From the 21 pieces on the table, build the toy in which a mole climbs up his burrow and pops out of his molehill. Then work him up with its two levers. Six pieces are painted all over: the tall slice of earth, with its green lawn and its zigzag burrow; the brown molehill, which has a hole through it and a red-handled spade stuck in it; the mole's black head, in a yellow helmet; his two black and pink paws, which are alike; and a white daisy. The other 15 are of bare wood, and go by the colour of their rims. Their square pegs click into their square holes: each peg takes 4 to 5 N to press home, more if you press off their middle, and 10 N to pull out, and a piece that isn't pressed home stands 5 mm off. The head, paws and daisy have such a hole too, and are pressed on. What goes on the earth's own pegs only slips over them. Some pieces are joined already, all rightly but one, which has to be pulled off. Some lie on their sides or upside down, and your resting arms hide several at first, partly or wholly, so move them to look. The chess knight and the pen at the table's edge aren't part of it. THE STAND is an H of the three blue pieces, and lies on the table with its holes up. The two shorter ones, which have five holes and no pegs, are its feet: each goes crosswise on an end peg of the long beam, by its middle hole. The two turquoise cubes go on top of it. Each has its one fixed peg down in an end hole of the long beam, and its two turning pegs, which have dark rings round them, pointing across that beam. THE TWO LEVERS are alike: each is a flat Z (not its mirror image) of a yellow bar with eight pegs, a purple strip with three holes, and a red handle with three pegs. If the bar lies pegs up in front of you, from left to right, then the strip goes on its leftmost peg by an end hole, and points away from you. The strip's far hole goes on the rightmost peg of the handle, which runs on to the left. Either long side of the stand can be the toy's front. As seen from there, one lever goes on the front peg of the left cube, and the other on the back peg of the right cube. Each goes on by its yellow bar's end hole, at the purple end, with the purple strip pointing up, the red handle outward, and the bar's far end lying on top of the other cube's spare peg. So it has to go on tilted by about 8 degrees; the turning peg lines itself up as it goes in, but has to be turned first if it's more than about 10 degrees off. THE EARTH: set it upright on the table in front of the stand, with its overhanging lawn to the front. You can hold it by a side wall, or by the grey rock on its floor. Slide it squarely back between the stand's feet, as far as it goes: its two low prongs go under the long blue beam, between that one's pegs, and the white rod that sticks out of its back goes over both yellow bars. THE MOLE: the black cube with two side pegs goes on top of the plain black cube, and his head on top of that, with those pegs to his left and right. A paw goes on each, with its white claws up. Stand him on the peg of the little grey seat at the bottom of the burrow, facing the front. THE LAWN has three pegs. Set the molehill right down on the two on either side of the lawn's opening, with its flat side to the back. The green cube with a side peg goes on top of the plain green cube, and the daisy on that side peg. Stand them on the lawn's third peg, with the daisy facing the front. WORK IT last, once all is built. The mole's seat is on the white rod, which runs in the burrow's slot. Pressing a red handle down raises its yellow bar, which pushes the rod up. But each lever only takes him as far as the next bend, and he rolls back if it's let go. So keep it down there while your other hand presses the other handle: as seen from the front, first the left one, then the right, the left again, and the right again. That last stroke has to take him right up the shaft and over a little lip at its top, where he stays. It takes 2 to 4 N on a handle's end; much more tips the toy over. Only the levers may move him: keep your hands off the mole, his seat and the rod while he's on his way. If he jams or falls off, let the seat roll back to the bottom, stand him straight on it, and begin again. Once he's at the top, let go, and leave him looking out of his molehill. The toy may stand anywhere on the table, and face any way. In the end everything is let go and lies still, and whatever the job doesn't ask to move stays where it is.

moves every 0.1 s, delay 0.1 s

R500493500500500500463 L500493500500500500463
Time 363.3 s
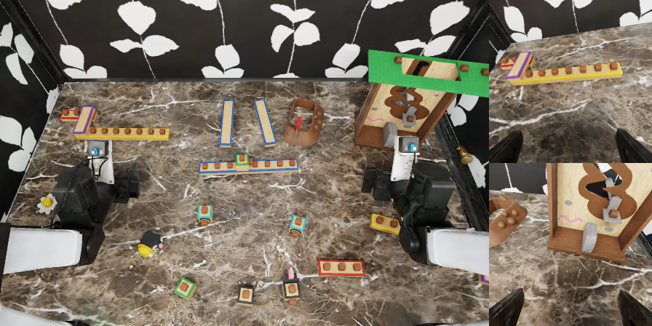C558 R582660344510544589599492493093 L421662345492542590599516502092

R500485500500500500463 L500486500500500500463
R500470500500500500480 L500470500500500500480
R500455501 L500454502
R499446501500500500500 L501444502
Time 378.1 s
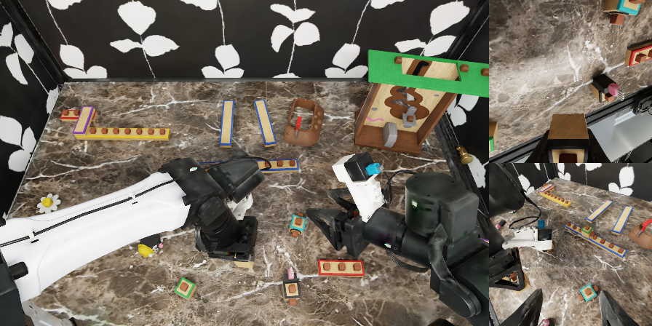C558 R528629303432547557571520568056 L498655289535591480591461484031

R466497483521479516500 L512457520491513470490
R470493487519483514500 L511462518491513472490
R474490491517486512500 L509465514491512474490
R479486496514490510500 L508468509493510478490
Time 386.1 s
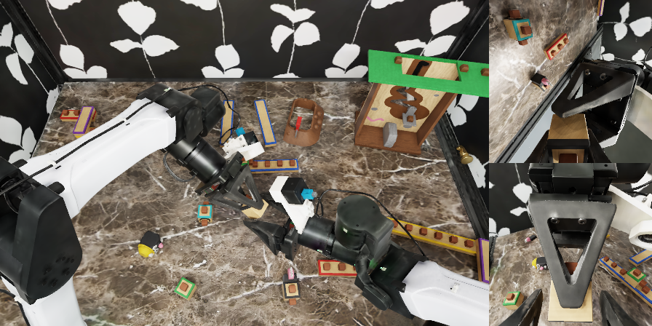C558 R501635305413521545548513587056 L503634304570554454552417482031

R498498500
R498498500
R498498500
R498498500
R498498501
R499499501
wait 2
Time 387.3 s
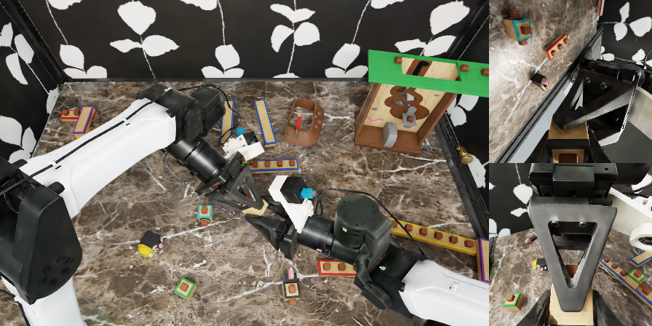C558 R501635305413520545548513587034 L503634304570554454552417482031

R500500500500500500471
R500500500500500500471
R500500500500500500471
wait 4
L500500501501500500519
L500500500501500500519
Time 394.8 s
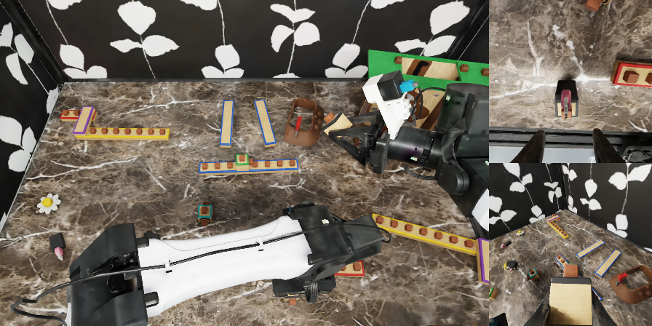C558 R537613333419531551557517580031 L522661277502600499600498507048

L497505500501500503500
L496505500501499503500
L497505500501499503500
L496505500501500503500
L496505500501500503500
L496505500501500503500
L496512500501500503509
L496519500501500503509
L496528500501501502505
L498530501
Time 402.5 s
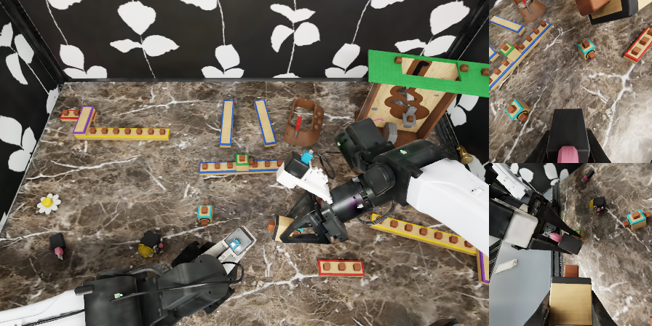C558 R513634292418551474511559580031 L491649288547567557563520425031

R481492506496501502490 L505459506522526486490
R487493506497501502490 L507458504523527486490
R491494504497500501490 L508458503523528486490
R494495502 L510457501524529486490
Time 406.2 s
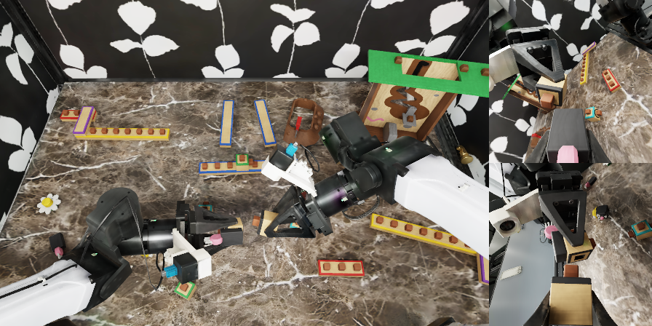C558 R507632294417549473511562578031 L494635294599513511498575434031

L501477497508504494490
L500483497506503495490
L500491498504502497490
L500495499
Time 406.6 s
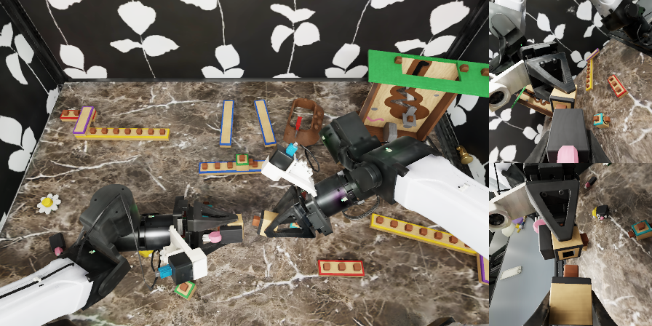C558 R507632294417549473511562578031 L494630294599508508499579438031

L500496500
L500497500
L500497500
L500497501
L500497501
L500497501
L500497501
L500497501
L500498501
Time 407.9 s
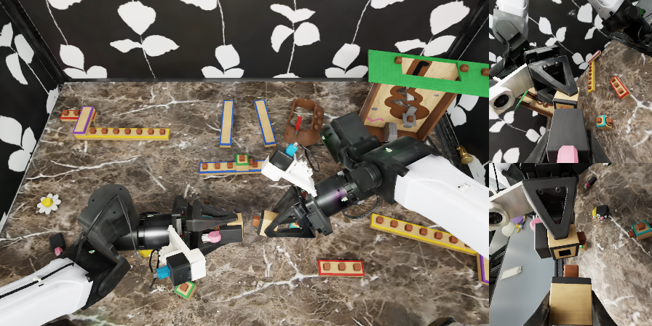C558 R507632294417549473511562578031 L494629293599507508499580440031

hold
R496501499
R493502499500498499490
R492503499
R492503502
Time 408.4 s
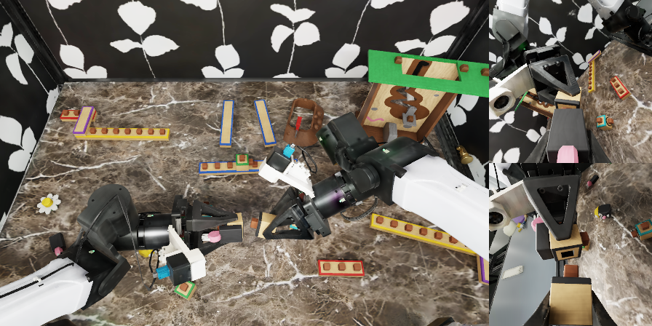C558 R506632293417549472510562577031 L494629293599506508500580440031

R492502503
R493500504
R493500505
R493500506503501500490
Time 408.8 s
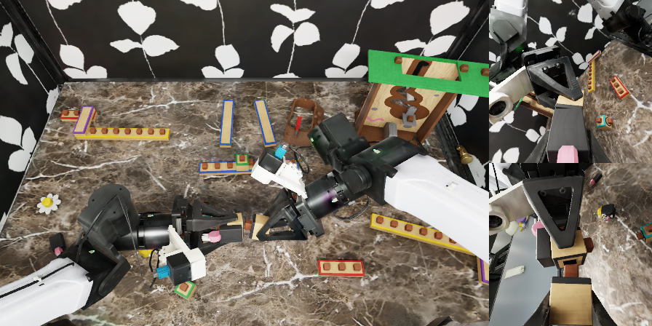C558 R504632292418548470509563577031 L494629293599507508499580440031

R495501506503501499490
R497502506503501499490
R497502505503501499490
R498502504503501500490
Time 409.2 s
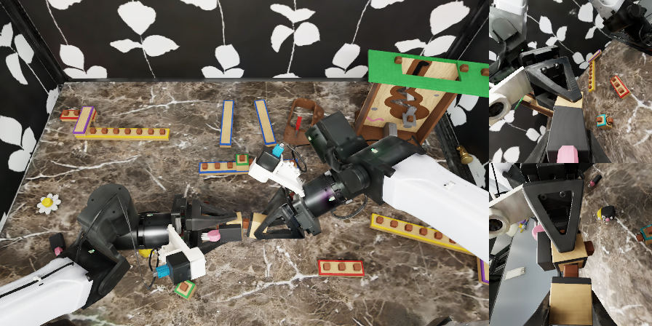C558 R503632293418548470509564577031 L494629294599507508500580440031

R498502504503501500490
R498502504504501500490
R498502504504500500490
R498502504504500500490
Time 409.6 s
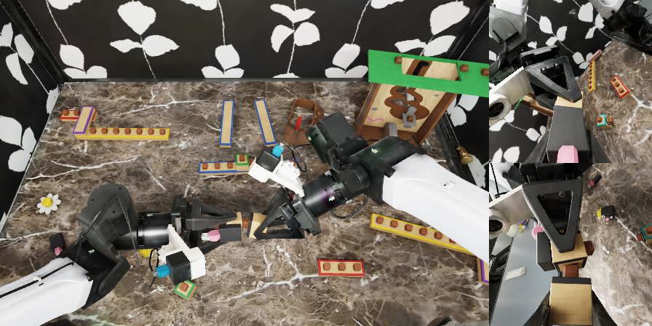C558 R503632293418548470510564576031 L494629294599507508500580440031

R498502504504500500490
R498502504504500500490
R498502504504500500490
R498502504504500500490
R498502504504500500490
R498502504504500500490
R498501503
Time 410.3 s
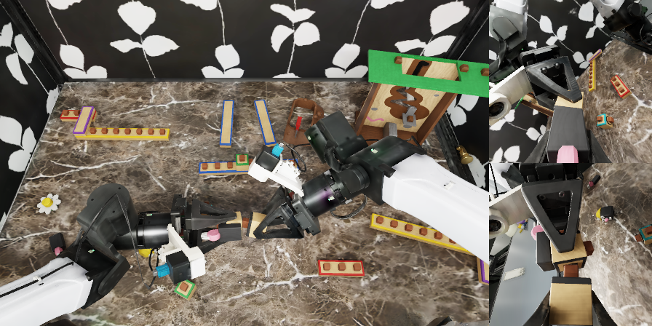C558 R503632293418549471510563577031 L494629294599507509500580440031

R499501502
L501500498
L501500498
L501500498
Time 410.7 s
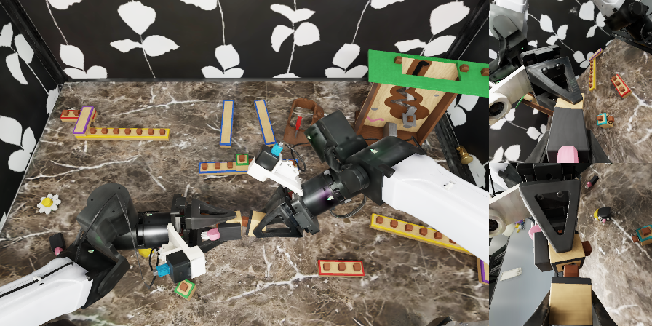C558 R502632294418550472511562578031 L494629294599507509500580440031

R499504492497498498490 L500493504503498499490
R499507485494495496490 L500486510506495497490
R499508485500496496490 L500486510506495497490
R499506486505496498490 L500486509506496497490
R498500486500496500490 L499493510503495499490
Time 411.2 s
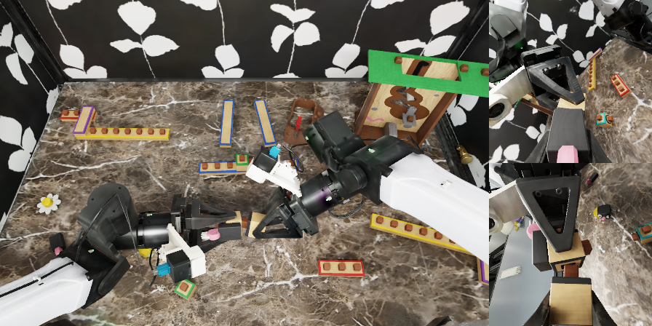C558 R502633294419552472511561579031 L494629294599507509500579439031

R497495486495496502490 L498497510502495500490
R497491486489495503490 L498502510500494501490
R497490486489495504490 L498503510500494501490
R496491485497495505490 L498502510500494501490
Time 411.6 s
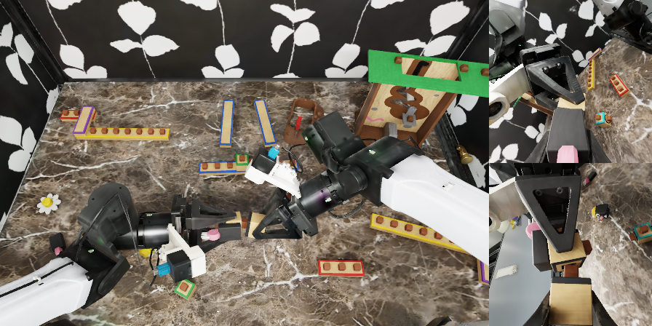C558 R502633294420553472512560579031 L494630295599508510500579438031

R496491485505496507490 L498501510501495500490
R497492485501496506490 L498497510502495500490
R498493485496496504490 L499494510503495499490
R499496486489496502490 L499490510505495498490
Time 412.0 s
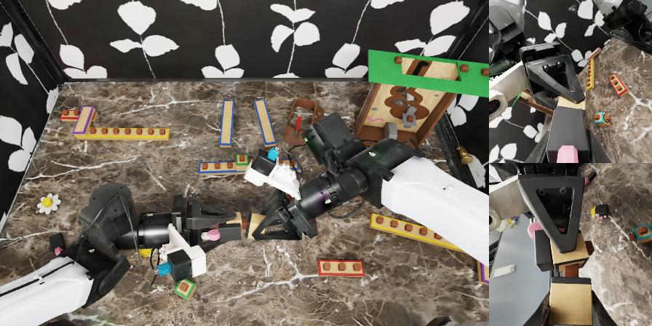C558 R502633294420554473512557581031 L494630295599508509499578438031

R499496486489496501490 L499490511505495498490
R499496489492497502490 L499491508504496498490
R499496491497498503490 L500492505504498498490
R499496491498498503490 L500492505504498498490
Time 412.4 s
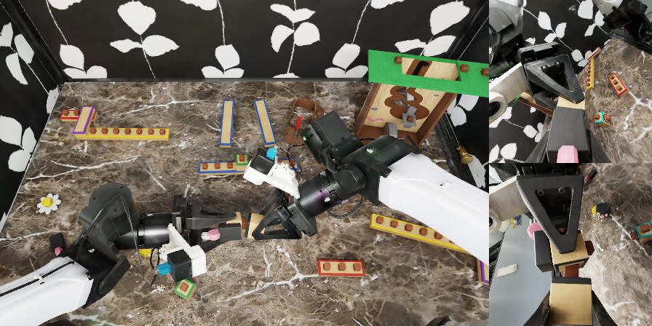C558 R502633294420554472512559580031 L494630295599508509499578438031

R499496491498498503490 L500492505504497498490
R499496491498498503490 L500492506504497498490
R499496491498498503490 L500492506504497498490
R499496491498498503490 L500492505504497498490
R499496491498498503490 L500492505504497498490
R499496492498498503490 L500492505504497498490
R499496492497498502490 L500492506504497498490
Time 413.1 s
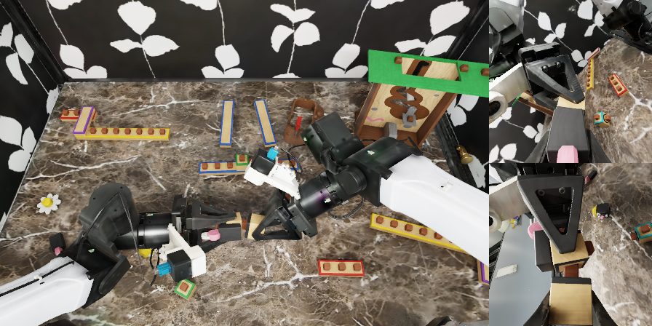C558 R502633293420553472512559580031 L494630294599508509499578438031

R499496492497498502490 L500492506504497498490
R499496492497498502490 L500492506504497498490
R499496492497498502490 L500492506504497498490
R499497492497498502490 L500492506504497498490
R499496492497498502490 L500492506504497498490
R499497492497498502490 L500492506504497498490
R499497492497498502490 L500493506504497498490
R499497492497498502490 L500493506504497498490
R497499491496494503490 L499494508503496499490
R496501490494489505490 L499496510502495500490
R495500493495484504490 L500497508501496500490
R494498497497480503490 L500497506501497500490
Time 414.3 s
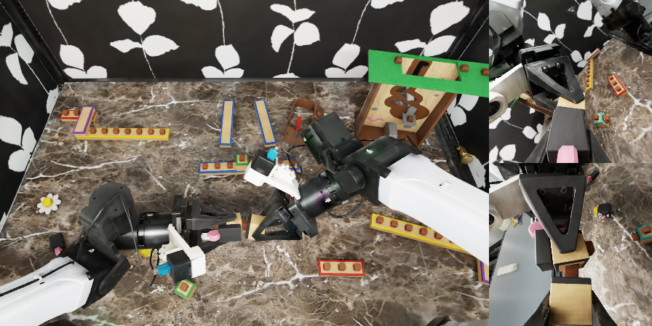C558 R502634293421553469509560580031 L494631294599509509499578437031

R494495499500479503490 L501495504502498499490
R493493499502479504490 L503494500503500498490
R493493497502482505490 L503494498503502498490
R492493497502485506490 L504495497503502498490
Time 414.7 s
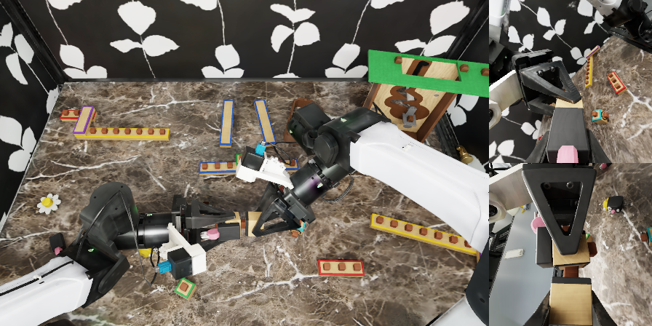C558 R502634295428554456497561579031 L493631295599510510499577436031

R486491495503489508490 L505495496502502498490
R480488494502493510490 L505496496502502499490
R476485494502491512490 L506496495501503499490
R471482495503488515490 L508496494501503499490
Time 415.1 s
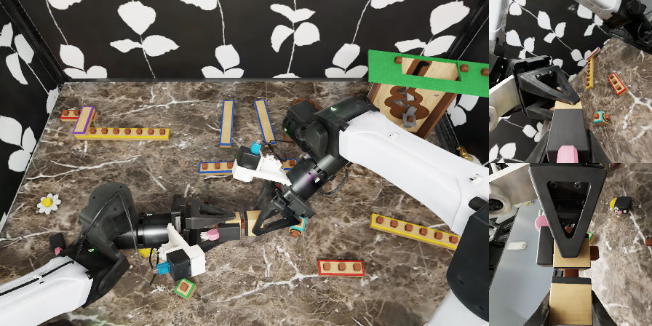C558 R501634295431553451490560579031 L493631295599509509499578438031

R473482495502494515490 L508497495
R476484493502501516490 L507498495
R477484493502500515490 L507499495
R476483495503496515490 L507497495
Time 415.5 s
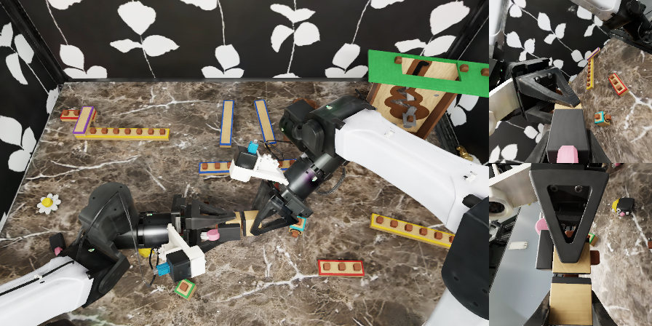C558 R501633295431553451489560579031 L494630294599508508499579439031

R483488498502495510490 L504498499
R489493500501496506490 L502500500499500500490
R493497500500497504490 L502500501498499500490
R496499500500497502490 L501501502
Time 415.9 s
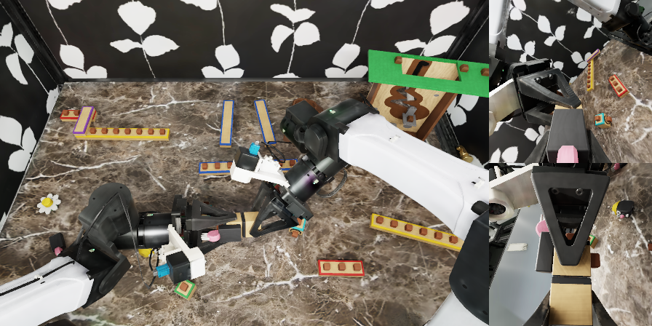C558 R500633294430552451489559580031 L494630294599507508499579439031

R499501500500497500490 L500501502
R500502501 L500501502498498500490
R502504501500498498490 L499501503
R505506501499498497490 L498501503498498500490
R505506501499499496490 L498501503498498500490
R503504501500498498490 L499501502
R501503501 L500501502
R501503501 L499501502
R501503501 L499501502
R501503501 L499501502
R501503501 L499501502
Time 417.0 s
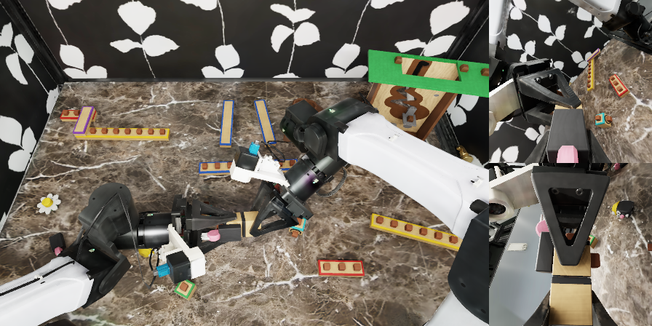C558 R500633295430552451489559580031 L494630294599507508499580439031

R501503500 L499501502
R501503500 L499501501
R501504500
R501503500
R501503500
R501503500
R501503500
R502503500
R501504500
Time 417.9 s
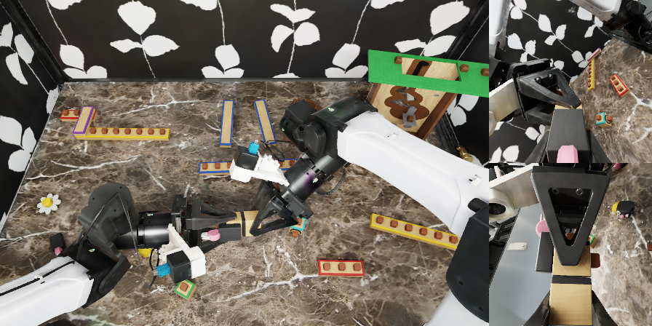C558 R500633295430552451488559580031 L494630294599507509499580439031

R501504500
R501504500
R501504499
R502504500 L500501500498499501519
R502504499 L500500500498499501519
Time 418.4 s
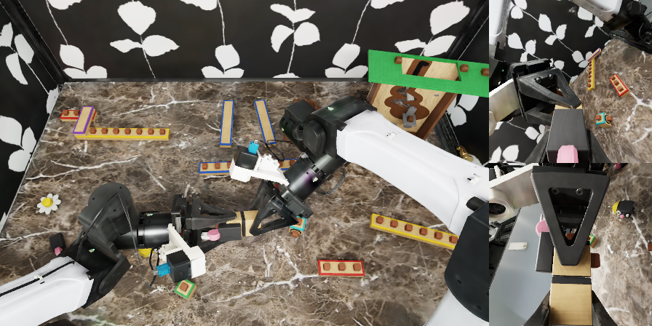C558 R500633295430552451488559580031 L494630294599507509500579439031

R502504499 L500500500499499501517
R504503502 L501502499
R506502503498503497490 L492503499
R506502503497503497490 L483502497
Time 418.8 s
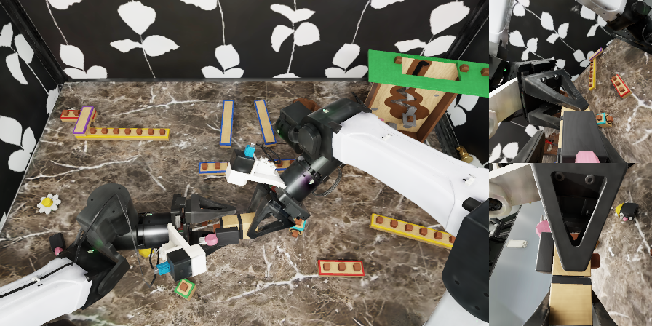C558 R499633294431552449484557580031 L494629295599507511501578438048

R506502503497503497490 L470502495499500502500
R508503502497503496490 L459504494499499502500
R509504501496503495490 L468506493
R511506500496503493490 L477512493494497504500
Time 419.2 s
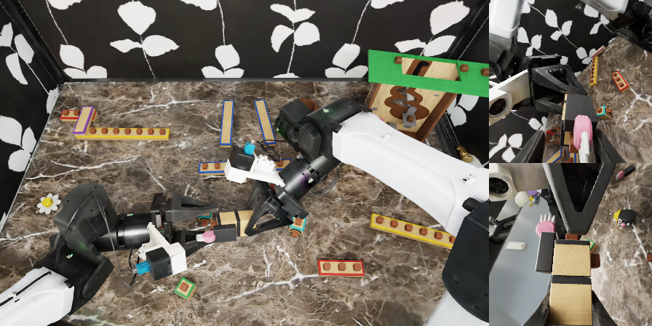C558 R498632295429551450483556581031 L485627296599507515505578438049

R511505500495503493490 L484521491487494507500
R510505499495503494490 L483527492481490508500
R510504499495503494490 L481530496478485509500
R510504500495503494490 L481534499475483509500
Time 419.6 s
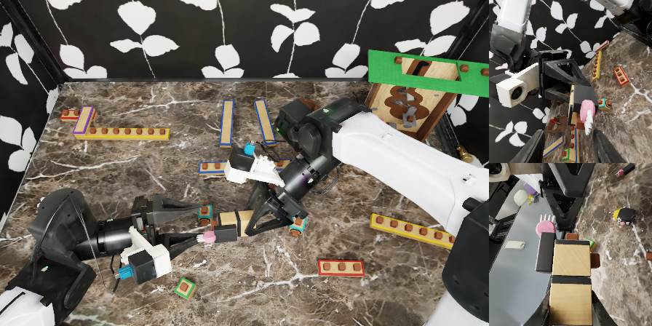C558 R498633295430551450483555581031 L480625294597509523508575434049

R510504499495503494490 L481537500473482510500
R510504499495503494490 L480537501473481510500
R510504500495503494490 L480536501473480510500
R510504500495503494490 L479533501474480510500
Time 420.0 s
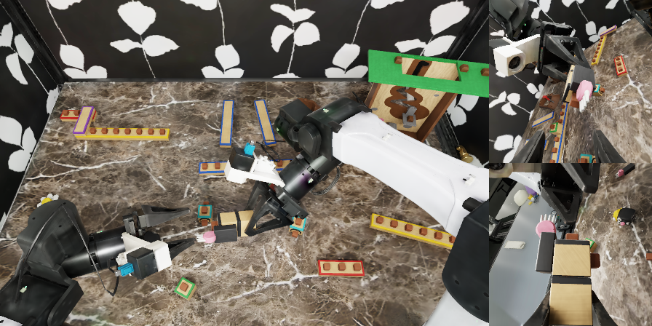C558 R498633295430551450483555582031 L475630294591520537517562424049

R510504500495503494490 L480529501476480510500
R510504500495503494490 L480524500477481509500
R510504499495503494490 L481522499478481509500
R508503499496502495490 L480522499478482509500
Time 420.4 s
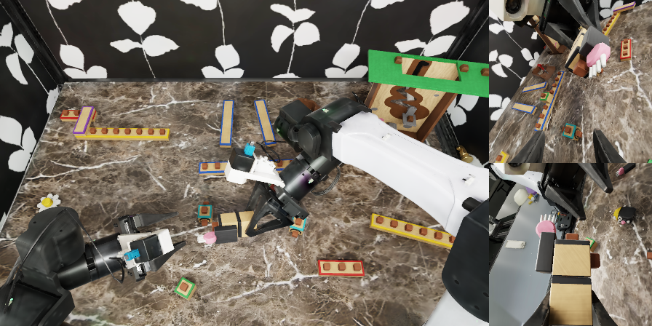C558 R498633294431552450483556581031 L469636296579535549531546417049

R506502500496502496490 L480522498479482509500
R505502501497502497490 L479521498479482509500
R505502501498502498490 L480521496479482509500
R504501502498502498490 L480519497479482509500
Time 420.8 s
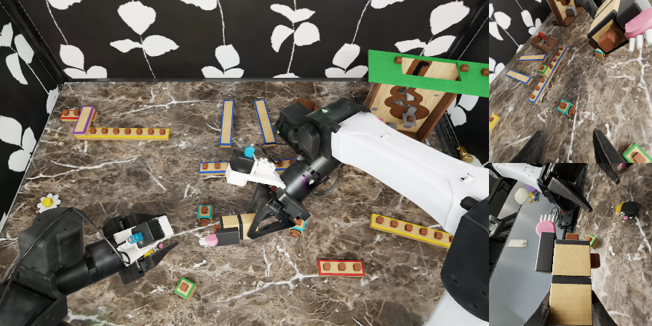C558 R499634294432552449485558580031 L464640296567550555545532417049

R504501502498502498490 L480520496479482510500
R504501502498502498490 L479521496479481510500
R504501502498502498490 L479521496479482510500
R504500502498502498490 L478519496479482509500
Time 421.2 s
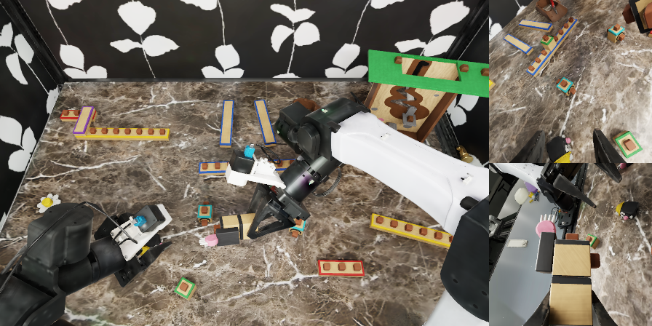C558 R499634294432552449485558580031 L459644297552564556559520422049

R504500501498502498490 L478518496479482509500
R503500501 L479517494480482509500
L479517494480482509500
L479517493480483509500
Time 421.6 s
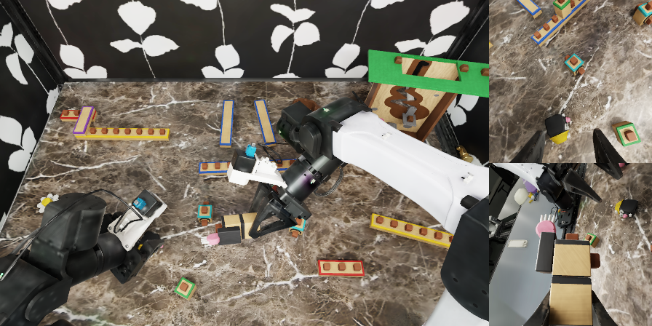C558 R500634294432552449486559580031 L453648297536578551574510433049

L479516493480483509500
L479516492480483509500
L479515492480483508500
L479514492480484508500
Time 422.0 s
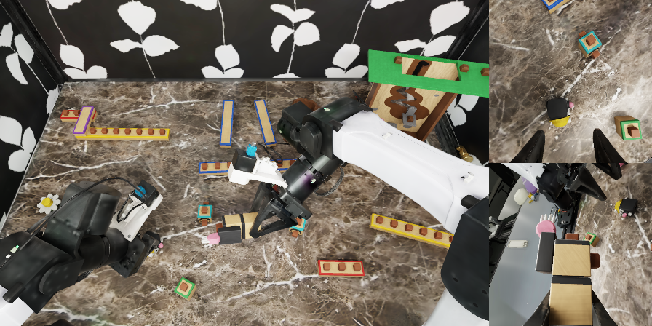C558 R500634294432553449487559579031 L449652297522588541584504446049

L478514491480484508500
L483515491484489506500
L487514491489493505500
L491513491492497504500
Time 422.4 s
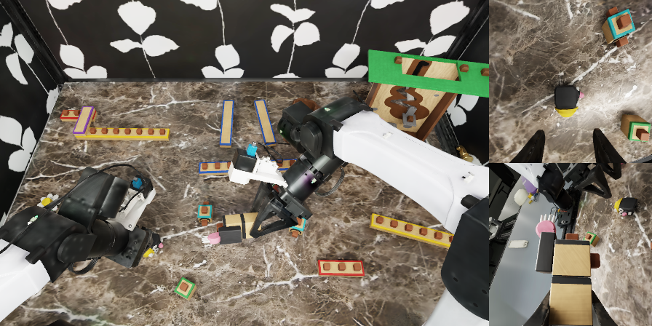C558 R500634294432553449487560579031 L445657297511595530592501461049

L492514492492499503500
L493514492493500503500
L494515492494501503500
L495516492495502503500
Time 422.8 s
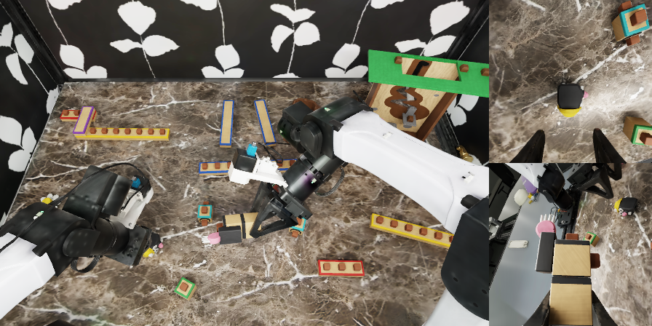C558 R500634294432553449487560579031 L444658298509596528594501465049

L495516492495502503500
L496514492495503503500
L496511492495503502500
L496509491495503502500
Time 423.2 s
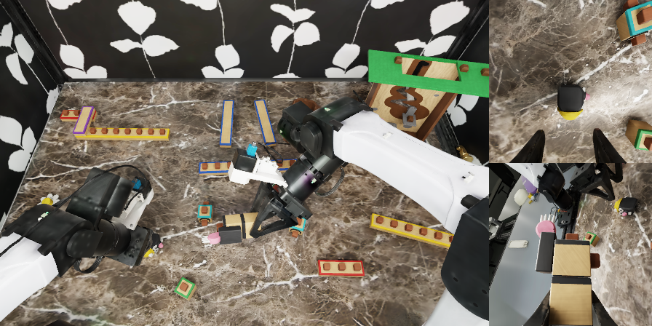C558 R500634294432553449487560579031 L443660298508596528594502466049

L496509491495504502500
L496510490494504502500
L496510490494504502500
L496510490494504502500
L496509490494504502500
L496509490495504502500
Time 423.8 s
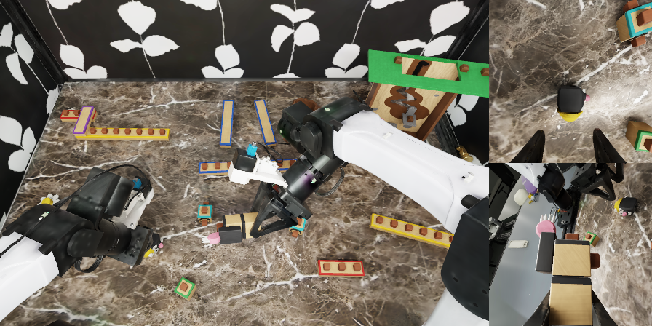C558 R500634294432553449487560579031 L443660298508596527594502466049

L496508490495503502500
L497507491495503502500
L497506492496503502500
L497506492496503502500
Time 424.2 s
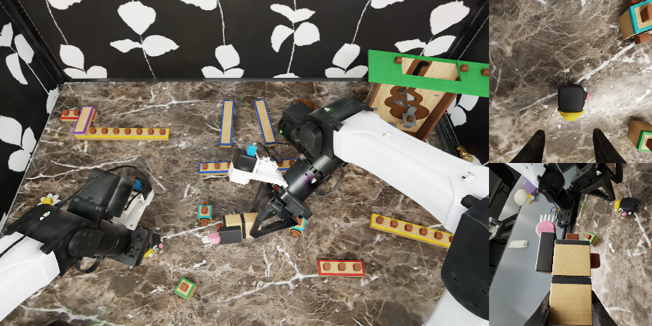C558 R500634294432553449487560579031 L443661298508596527594502466049

L497506492496503502500
L497505492496503502500
L497506492496503502500
L498505492496503501500
L498505492496503501500
L498505492496503501500
L498505492496503501500
L498505492496503501500
L498505492496502501500
L498505493496502501500
L498505493496502501500
L498505492496502501500
L498504493496502501500
L498504493496502501500
L498511493497503500516
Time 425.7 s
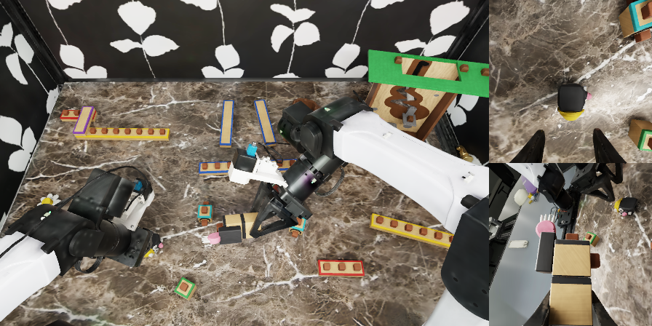C558 R500634294432553449487560579031 L443661298507596526594502466049

L498518494498503500516
L499526496499503499509
L501526500501504498500
L502520503502504498500
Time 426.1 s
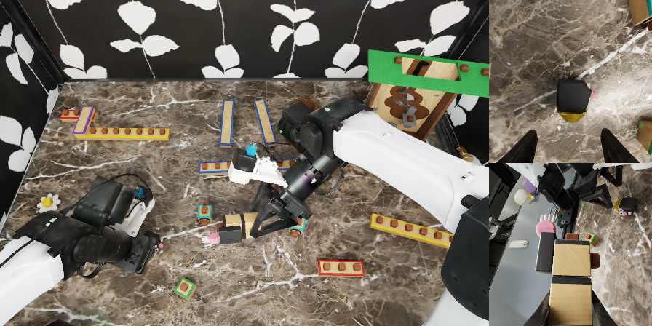C558 R500634294432553449487560579031 L442667296507597524594502465064

L503516505502504498500
L504513505502503498500
L504513503501503498500
L503511501500503498500
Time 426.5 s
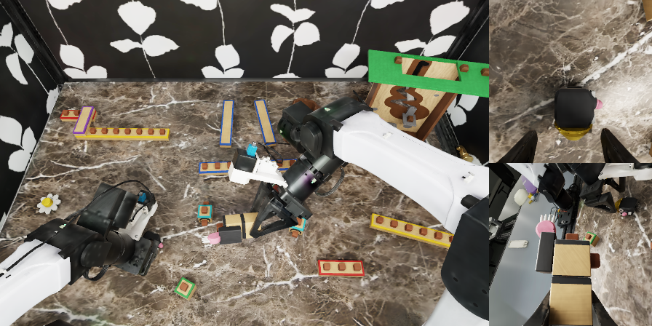C558 R500634294432553449487560579031 L442672297507596526593502464064

L503510501499503498500
L503510501499503498500
L502511500
L502509498
